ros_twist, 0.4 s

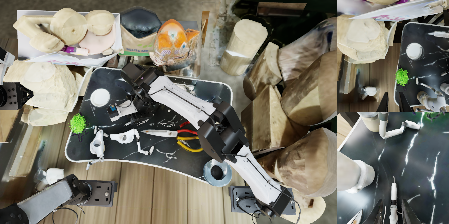R 265 158 32, -34 46 -82, 86 50 -8, 30. L 271 416 238, 45 -1 -89, 0 -100 1, 17. Camera 68 -5 712, 32 4 -95, 4 -100 -3

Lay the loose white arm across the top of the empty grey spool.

right_twist: {linear: {x: -0.006, y: 0.008, z: -0.029}, angular: {x: 0.00, y: 0.00, z: -0.03}}
right_gripper: {position: 0.030}
left_twist: {linear: {x: 0.000, y: 0.000, z: 0.000}, angular: {x: 0.00, y: 0.00, z: 0.00}}
left_gripper: {position: 0.017}
